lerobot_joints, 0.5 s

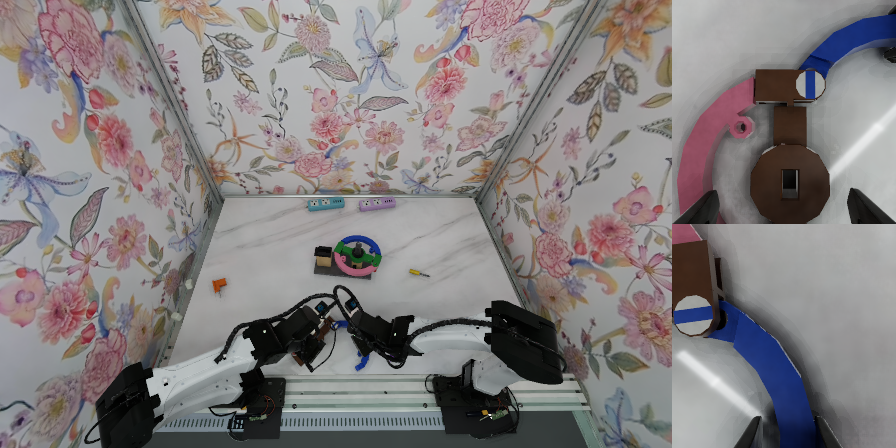R joints 70 91 41 -14 15 29, 156 -9 18, 39 31 -87, 61 -80 -1, 29. L joints -55 52 24 -33 -5 -10, 137 135 49, 36 -34 -87, -69 -72 0, 73. Camera -128 70 892, 63 -1 -77, -1 -100 0
{"right_j1.pos": 69.6, "right_j2.pos": 90.6, "right_j3.pos": 41.1, "right_j4.pos": -14.2, "right_j5.pos": 15.0, "right_j6.pos": 29.1, "right_grip.pos": 31, "left_j1.pos": -55.3, "left_j2.pos": 52.0, "left_j3.pos": 23.8, "left_j4.pos": -33.2, "left_j5.pos": -5.3, "left_j6.pos": -10.3, "left_grip.pos": 78}

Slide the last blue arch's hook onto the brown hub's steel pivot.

{"right_j1.pos": 69.6, "right_j2.pos": 90.6, "right_j3.pos": 41.1, "right_j4.pos": -14.2, "right_j5.pos": 15.0, "right_j6.pos": 29.1, "right_grip.pos": 30, "left_j1.pos": -55.4, "left_j2.pos": 55.6, "left_j3.pos": 19.6, "left_j4.pos": -24.9, "left_j5.pos": -4.6, "left_j6.pos": -9.8, "left_grip.pos": 73}
